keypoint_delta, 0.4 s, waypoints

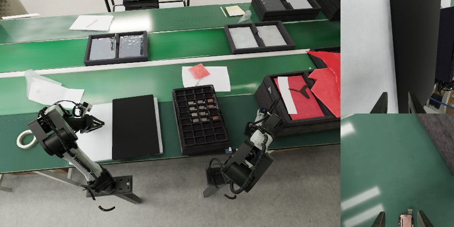R 400 916 413, 19 82 54, 94 0 -33, 38. L -373 888 432, 73 62 26, 64 -77 3, 25. Camera 967, -2 87 48, 100 2 0

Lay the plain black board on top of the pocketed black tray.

R501518482520483519510481519 L507524488509460520528462519
